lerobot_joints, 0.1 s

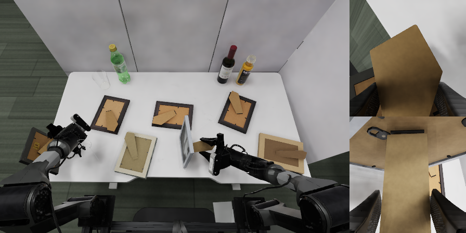R joints 16 86 -14 -55 -43 -28, 232 -109 114, 45 74 -50, 75 -1 66, 49. L joints 4 81 -35 57 48 0, 237 466 131, 14 65 -74, -51 -60 -62, 57. Camera 3 -5 848, 44 2 -90, 3 -100 -1
{"right_j1.pos": 15.7, "right_j2.pos": 86.3, "right_j3.pos": -13.5, "right_j4.pos": -55.1, "right_j5.pos": -43.2, "right_j6.pos": -28.4, "right_grip.pos": 50, "left_j1.pos": 4.2, "left_j2.pos": 80.9, "left_j3.pos": -35.1, "left_j4.pos": 57.4, "left_j5.pos": 47.7, "left_j6.pos": 0.2, "left_grip.pos": 59}

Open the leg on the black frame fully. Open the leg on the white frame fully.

{"right_j1.pos": 11.6, "right_j2.pos": 93.2, "right_j3.pos": -18.3, "right_j4.pos": -62.7, "right_j5.pos": -52.4, "right_j6.pos": -29.3, "right_grip.pos": 7, "left_j1.pos": 1.3, "left_j2.pos": 81.3, "left_j3.pos": -32.6, "left_j4.pos": 61.4, "left_j5.pos": 49.8, "left_j6.pos": 6.8, "left_grip.pos": 17}
